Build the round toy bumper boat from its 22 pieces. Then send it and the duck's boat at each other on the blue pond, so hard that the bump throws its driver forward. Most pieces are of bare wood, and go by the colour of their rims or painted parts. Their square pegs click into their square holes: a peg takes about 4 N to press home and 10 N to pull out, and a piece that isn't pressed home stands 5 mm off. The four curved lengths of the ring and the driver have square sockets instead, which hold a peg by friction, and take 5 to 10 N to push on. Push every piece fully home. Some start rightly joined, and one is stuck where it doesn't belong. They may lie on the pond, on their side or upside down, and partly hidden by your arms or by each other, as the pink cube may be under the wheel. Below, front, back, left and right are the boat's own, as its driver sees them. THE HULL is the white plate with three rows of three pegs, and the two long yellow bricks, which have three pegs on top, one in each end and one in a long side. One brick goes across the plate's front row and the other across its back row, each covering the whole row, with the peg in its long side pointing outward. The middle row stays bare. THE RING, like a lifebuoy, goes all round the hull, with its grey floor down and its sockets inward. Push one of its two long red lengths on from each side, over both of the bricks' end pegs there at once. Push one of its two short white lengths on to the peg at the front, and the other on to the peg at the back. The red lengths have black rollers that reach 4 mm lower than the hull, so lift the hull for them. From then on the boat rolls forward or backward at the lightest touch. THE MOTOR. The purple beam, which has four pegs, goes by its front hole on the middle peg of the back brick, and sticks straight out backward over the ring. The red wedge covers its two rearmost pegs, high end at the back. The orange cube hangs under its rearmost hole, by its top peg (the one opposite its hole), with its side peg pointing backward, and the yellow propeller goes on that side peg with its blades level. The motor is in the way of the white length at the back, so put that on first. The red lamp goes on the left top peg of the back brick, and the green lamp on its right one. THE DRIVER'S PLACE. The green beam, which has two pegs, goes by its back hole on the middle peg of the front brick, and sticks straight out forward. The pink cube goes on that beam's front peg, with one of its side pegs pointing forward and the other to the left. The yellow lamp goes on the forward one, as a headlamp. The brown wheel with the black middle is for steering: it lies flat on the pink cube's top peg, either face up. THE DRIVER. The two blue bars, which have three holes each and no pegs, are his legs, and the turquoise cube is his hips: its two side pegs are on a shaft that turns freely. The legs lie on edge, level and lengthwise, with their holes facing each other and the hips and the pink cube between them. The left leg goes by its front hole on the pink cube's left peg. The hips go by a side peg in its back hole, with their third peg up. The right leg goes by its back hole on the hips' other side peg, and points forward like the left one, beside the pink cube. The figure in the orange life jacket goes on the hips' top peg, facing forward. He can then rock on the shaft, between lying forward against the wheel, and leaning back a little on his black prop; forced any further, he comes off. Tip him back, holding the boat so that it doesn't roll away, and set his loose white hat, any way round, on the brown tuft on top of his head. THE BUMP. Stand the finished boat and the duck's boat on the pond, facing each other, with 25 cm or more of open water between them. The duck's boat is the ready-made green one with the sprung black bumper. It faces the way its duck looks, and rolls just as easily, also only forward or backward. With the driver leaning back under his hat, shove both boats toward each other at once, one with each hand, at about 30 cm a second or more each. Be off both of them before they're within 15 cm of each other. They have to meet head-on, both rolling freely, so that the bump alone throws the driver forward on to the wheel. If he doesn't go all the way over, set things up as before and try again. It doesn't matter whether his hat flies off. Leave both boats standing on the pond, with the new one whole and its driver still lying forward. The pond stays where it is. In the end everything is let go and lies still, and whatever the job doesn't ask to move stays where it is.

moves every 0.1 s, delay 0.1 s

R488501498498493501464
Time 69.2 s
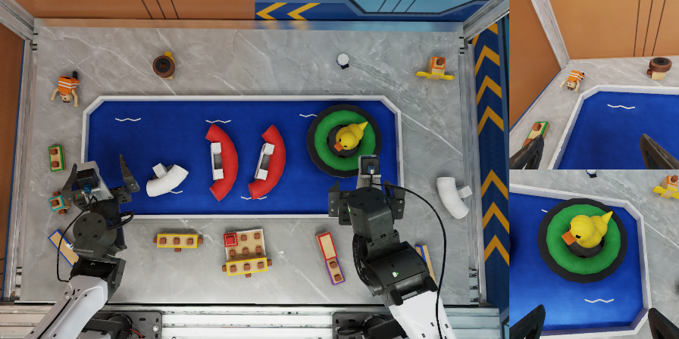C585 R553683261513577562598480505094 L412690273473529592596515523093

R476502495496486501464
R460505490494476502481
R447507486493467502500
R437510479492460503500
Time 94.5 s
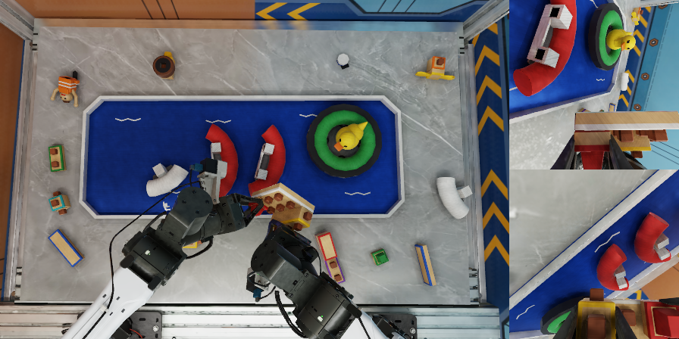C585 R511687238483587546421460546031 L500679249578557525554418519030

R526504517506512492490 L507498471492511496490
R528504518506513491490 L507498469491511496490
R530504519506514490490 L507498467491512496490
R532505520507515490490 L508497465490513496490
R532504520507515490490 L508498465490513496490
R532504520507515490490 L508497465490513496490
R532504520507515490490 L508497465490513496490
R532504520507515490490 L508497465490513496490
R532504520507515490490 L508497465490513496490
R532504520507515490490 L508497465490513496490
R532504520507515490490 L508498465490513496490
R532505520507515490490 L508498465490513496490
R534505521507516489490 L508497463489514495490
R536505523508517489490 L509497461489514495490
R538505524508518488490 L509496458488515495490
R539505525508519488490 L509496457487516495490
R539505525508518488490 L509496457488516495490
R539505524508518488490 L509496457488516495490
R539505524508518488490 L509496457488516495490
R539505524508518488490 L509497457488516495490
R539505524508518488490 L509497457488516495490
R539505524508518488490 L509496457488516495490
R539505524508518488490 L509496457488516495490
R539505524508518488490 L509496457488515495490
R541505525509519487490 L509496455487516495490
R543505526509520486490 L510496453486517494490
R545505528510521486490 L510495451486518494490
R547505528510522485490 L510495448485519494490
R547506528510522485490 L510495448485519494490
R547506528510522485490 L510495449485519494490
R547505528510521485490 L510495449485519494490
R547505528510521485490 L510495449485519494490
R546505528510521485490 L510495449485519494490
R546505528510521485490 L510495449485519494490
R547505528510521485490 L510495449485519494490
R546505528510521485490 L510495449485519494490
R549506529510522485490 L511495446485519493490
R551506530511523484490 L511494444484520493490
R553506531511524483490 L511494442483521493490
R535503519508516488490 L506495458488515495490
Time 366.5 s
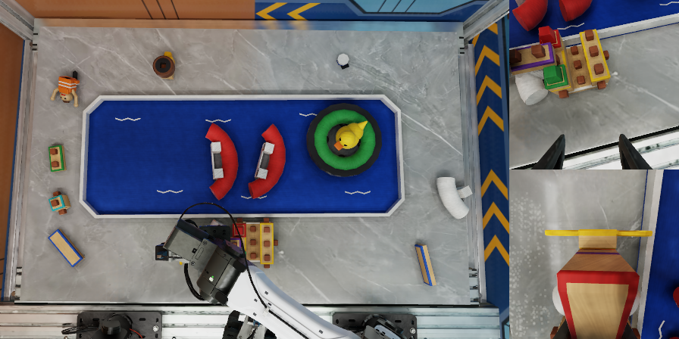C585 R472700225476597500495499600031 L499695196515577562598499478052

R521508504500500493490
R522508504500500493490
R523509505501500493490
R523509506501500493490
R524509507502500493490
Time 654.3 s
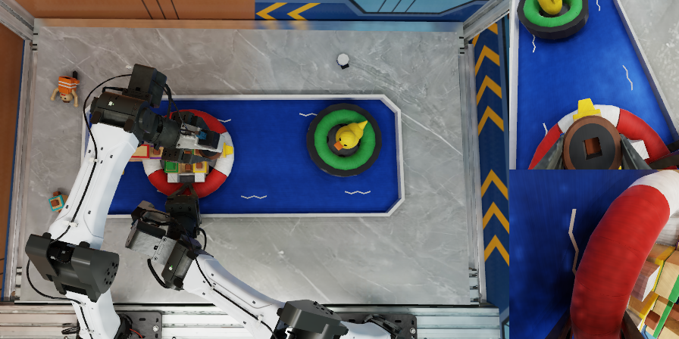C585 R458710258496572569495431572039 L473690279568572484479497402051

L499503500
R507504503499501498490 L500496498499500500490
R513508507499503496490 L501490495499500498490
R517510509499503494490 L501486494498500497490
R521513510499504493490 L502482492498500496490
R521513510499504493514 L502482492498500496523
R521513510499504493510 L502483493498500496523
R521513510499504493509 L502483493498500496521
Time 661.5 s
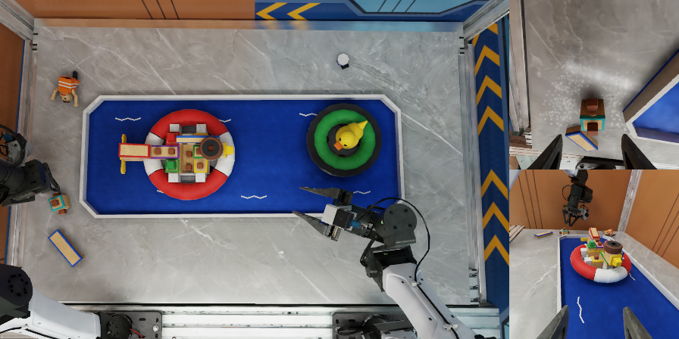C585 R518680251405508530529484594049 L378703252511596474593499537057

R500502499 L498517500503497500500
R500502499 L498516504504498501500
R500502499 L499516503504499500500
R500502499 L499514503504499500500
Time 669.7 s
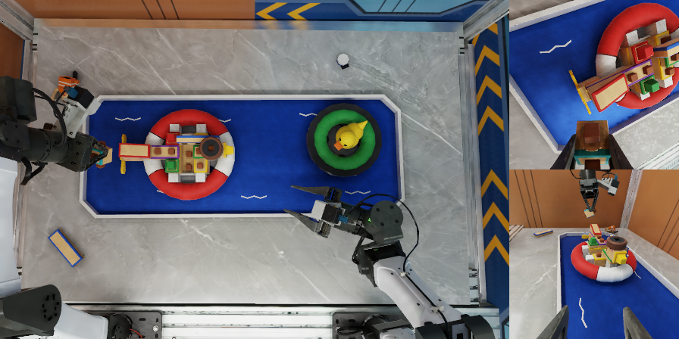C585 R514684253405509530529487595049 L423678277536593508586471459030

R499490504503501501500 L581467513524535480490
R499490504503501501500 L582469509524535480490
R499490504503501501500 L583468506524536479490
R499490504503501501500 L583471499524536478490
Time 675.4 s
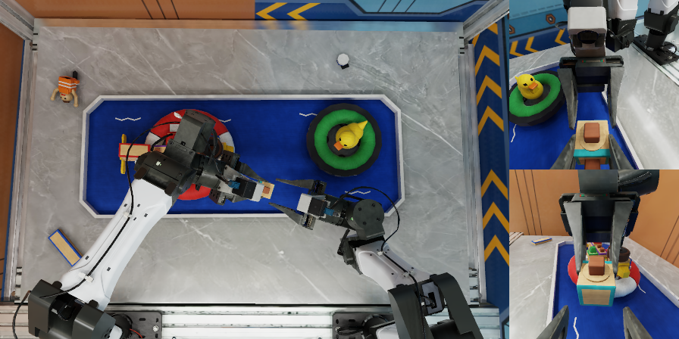C585 R506684256404502528528486595049 L502678256587543475468510406030

R502507499496500499500
R503507499496500499500
R503507500497501499500
R503507500497501499500
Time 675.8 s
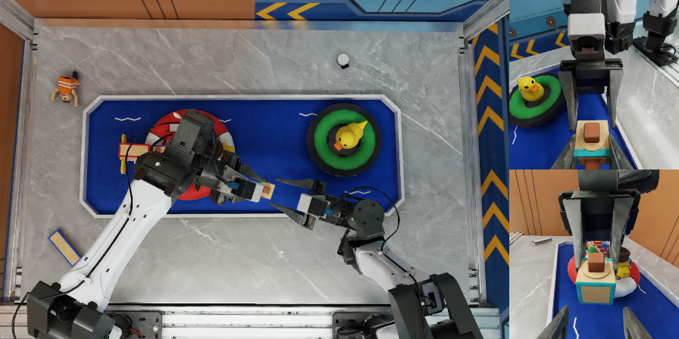C585 R506684256404502528528487595049 L502678256587543475468509406030

R502507499497501499500
R502507499497500499500
R502507499497500499500
R503507500497501499500
R503507500497501499500
R503507500497501499500
R503507499497500499500
R502507499497500499500
R502507499497500499500
R502507499497501499500
R503507500497501499500
R503507500497501499500
R503507500497500499500
R502507499497500499500
R502507499497500499500
R502507499497501499500
R502507500497501499500
R502507500497501499500
R499502501498501498500
R495497501499501497500
R491492502500502496500
R490488502501502496500
R492493502500503495500
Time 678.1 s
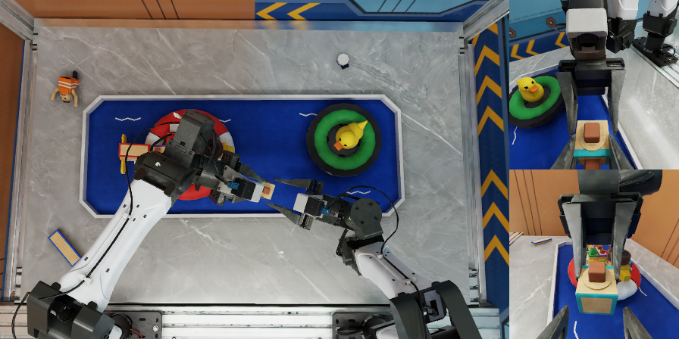C585 R503681256404503528527485595049 L502678256587543475468509406030

R496500503498503495500
R500507502496503496500
R503510501496502497500
R503509500497501498500
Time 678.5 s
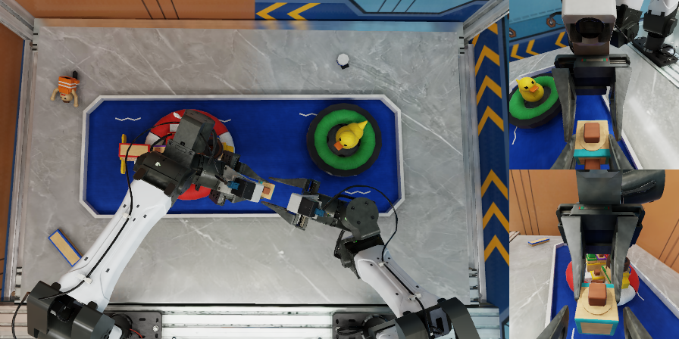C585 R502680257405506530529485595049 L502678256587543475468509406030

R503507499498501498500
R503506499
R503506499
R503506499
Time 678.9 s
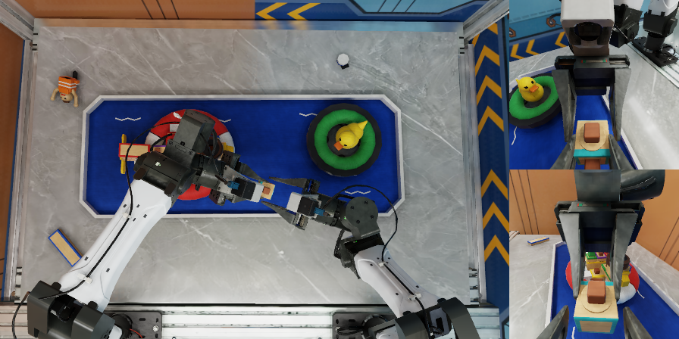C585 R502681257405506530529485595049 L502678256587543475468509406030

R503505499
R503505499
R503505499
R503505499
R503505499
R503505499
R502504499
R502504498
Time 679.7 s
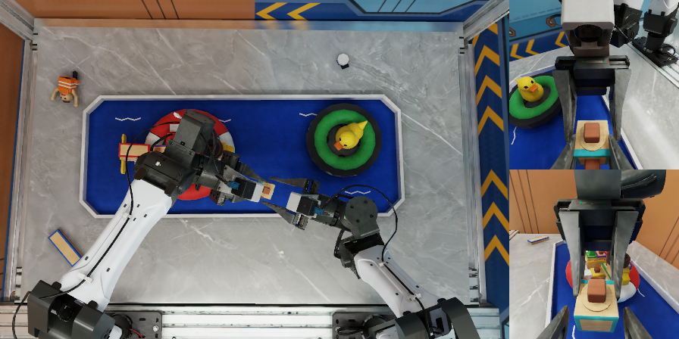C585 R502681257405507530529486595049 L502678256587543475468509406030

R501502498
R501502498
hold
hold
R501501499
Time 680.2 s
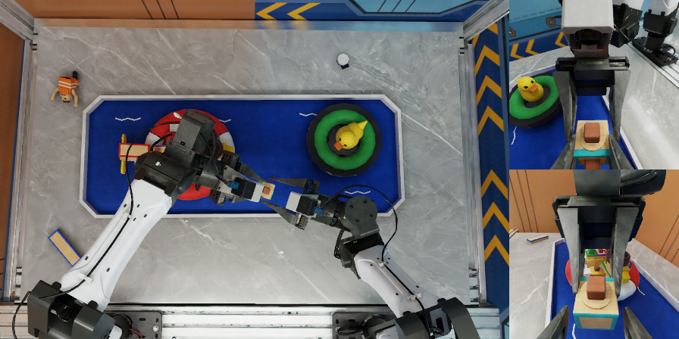C585 R503682257405508531529486595049 L502678256587543475468509406030

hold
hold
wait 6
R500500499500500500460
R500500499500500500460
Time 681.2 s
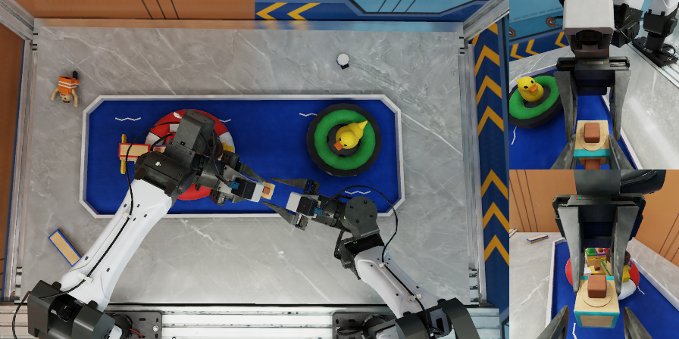C585 R503682256405508531530486595040 L502678256587543475468509406030

R500500500500500500470
R500500500500499500471
R500500500500499500471
hold
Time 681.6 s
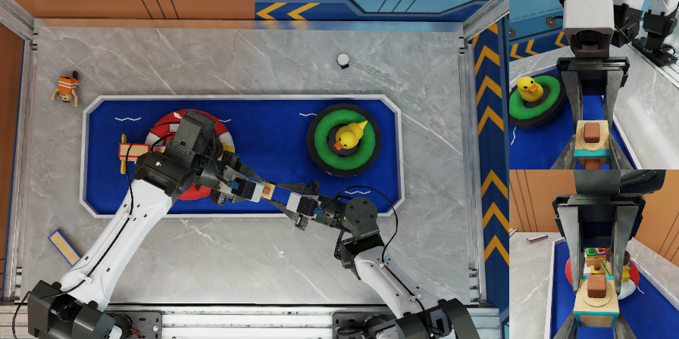C585 R503682256405508531530486594030 L502678256587543475468509406030

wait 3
L500500500500500500523
L500500500500500500523
L500500500500500500521
hold
R500498501
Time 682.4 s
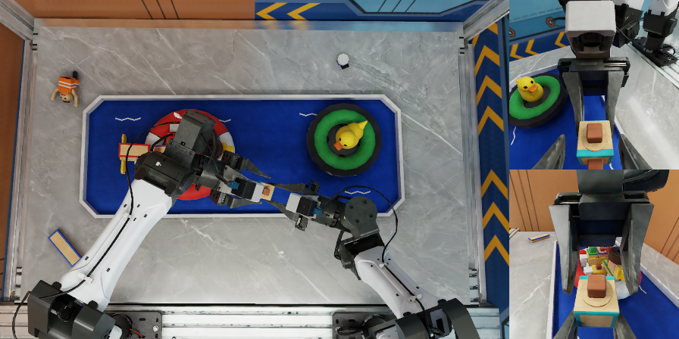C585 R503682256405508530528487595030 L502678256587543475468509406052

R500498501
R500498502
R500498502 L492496503
R500498502 L483493507
R500498502 L471491516499496502500
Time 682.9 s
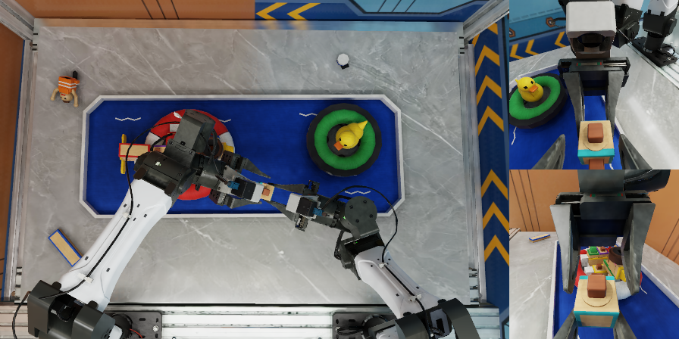C585 R503682256405508529528487595030 L502678256587543475468510406052

R500498502 L461493524498493505500
R500498502 L454496534495486509500
R500498502 L451500542493481512500
L447506547492476514500
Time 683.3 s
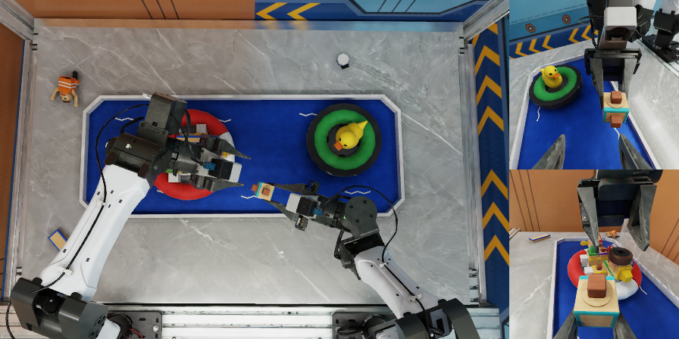C585 R503682256405508529528486595030 L489673269588545486479510403052

L443510550491474515500
L440513551491472515500
L438514552492471514500
L435516548492470514500
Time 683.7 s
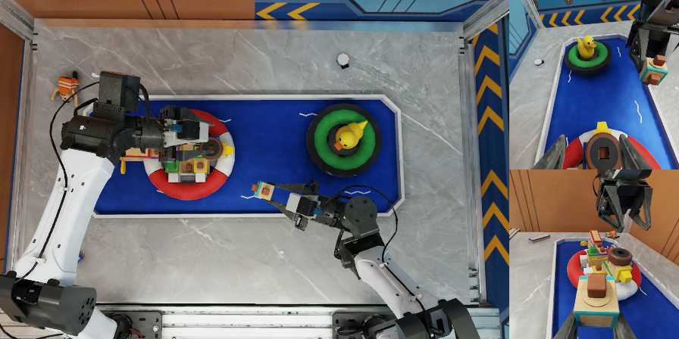C585 R503682256405508529528486595030 L473673283585553504501504400052

L433516545492469513500
L430517543492469512500
L428518542493469511500
L426519539494469510500
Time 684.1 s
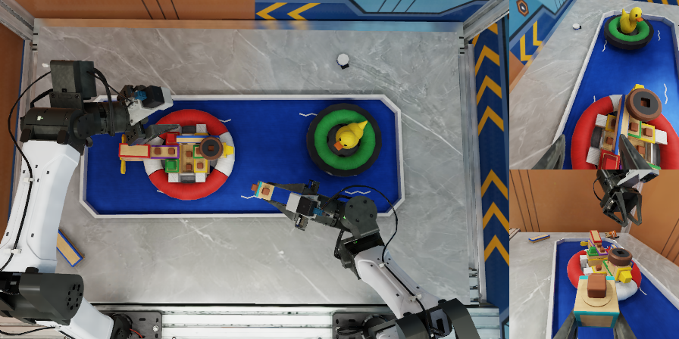C585 R502682256405508529528486595030 L450677298574563525534498406052

L424520536494469509500
L423522532495469509500
L422523530495469508500
L421526525495469508500
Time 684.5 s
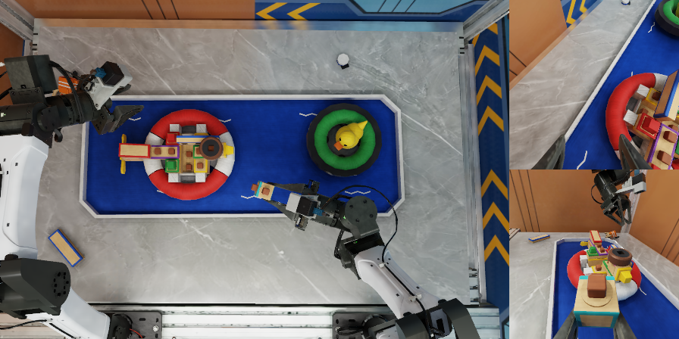C585 R502682256405508529528486595030 L431682306562568539557495418052

L421528522495468507500
L420529518496468507500
L419529515497468507500
L419531510497469506500
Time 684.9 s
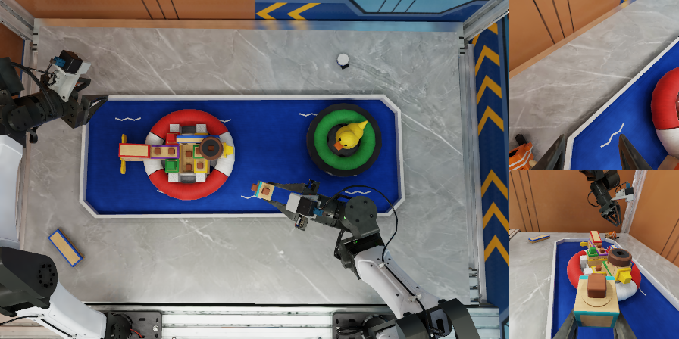C585 R502682256405508529528486595031 L405690312543573553581495441052

L420532507497469506500
L429530504498473505500
L438527503498476505500
L459520508500483505500
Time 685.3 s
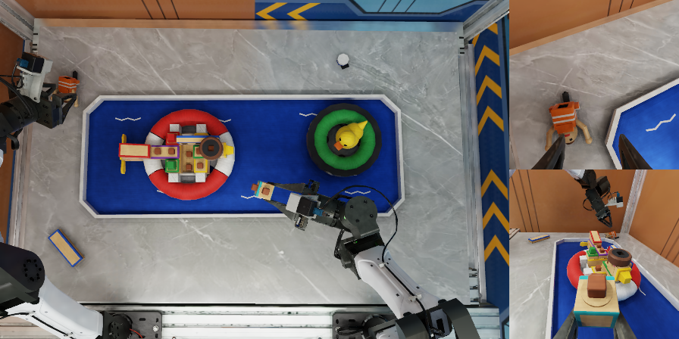C585 R502682256405508530528486595031 L384698313526576559593496464052

L475514513501488505500
L488508511501493504500
L494503507501496503500
L496498506502497503500
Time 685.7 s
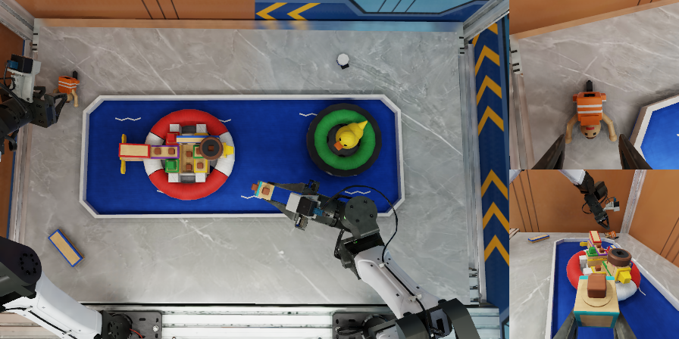C585 R503682256405508530528486595031 L379702314522577560596496471052

L496496506502497504500
L496497505502497504500
L496497505502498504500
L495497504501498504500
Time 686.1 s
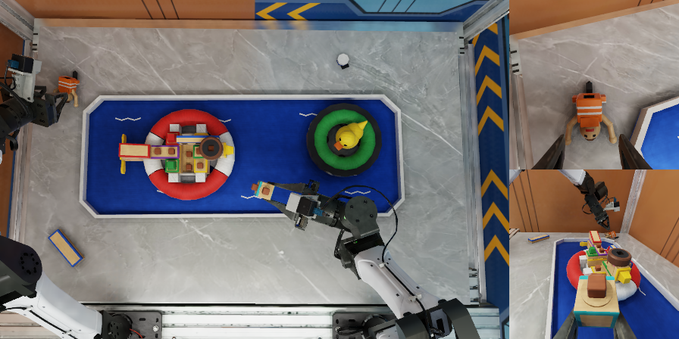C585 R503682256405508530528486595031 L379702315522577561596496471052

L495498503501497504500
L495498503501497504500
L495498503501497504500
L495498503501497503500
L495498503501498503500
L496498503501498503500
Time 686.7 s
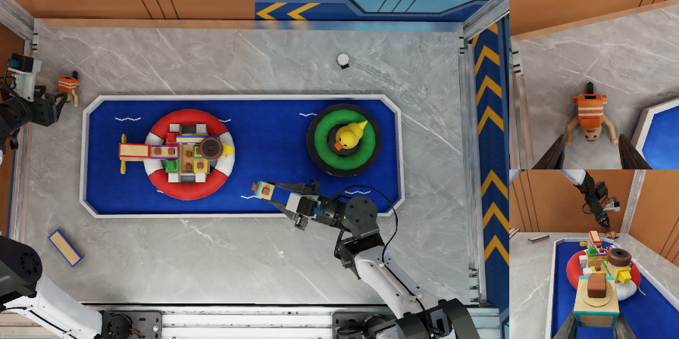C585 R503682256405508530528486595031 L379702315521577561596497472052

L496498502501498503500
L496498502501498503500
L496498502501498503500
L497498502
L497498502
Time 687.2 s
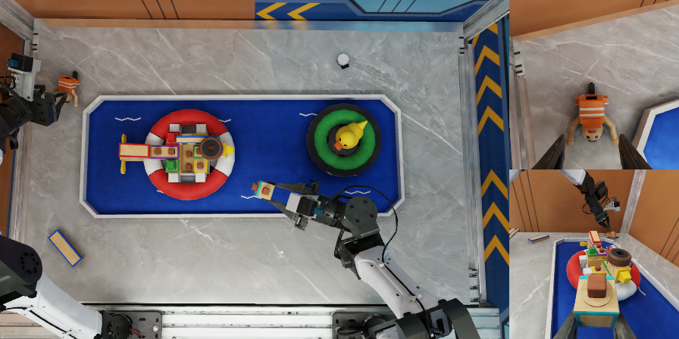C585 R503682256405508530528486595031 L379702315520577561596497472052

L497498502
L497498502
L497498501
L497498502
L497498502
L497498501
L497498501
L497498502
L497498501
L497498501501499502507
L497498501501499502507
L497498501
L497498501
L497498501
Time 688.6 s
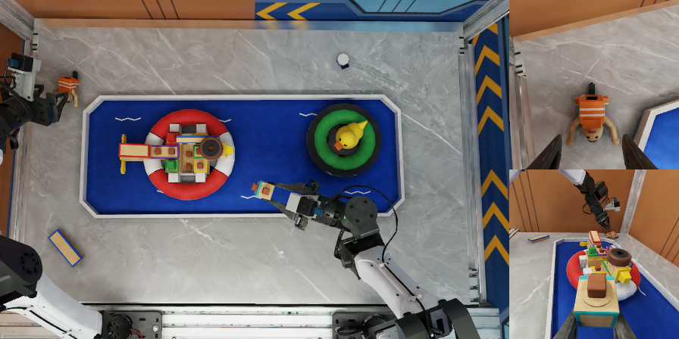C585 R503682256405508530528486595031 L379702315520576561596498472059

L497499501
L500504506
L504509511500498502500
L506514514
